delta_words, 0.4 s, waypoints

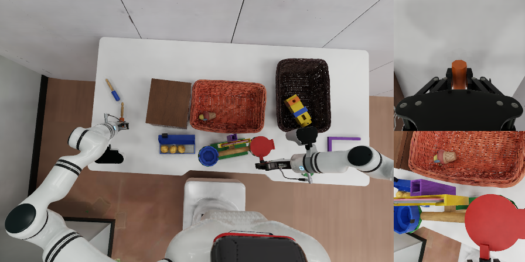R 231 799 -58, -50 86 -9, 85 50 16, 31. L -314 895 101, -6 97 25, -100 -6 2, 18. Camera 955, -1 100 8, 100 1 0

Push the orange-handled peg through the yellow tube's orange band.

R right 2 up 5 tipaway 0 open 1 L right 0 tipaway 0 close 18
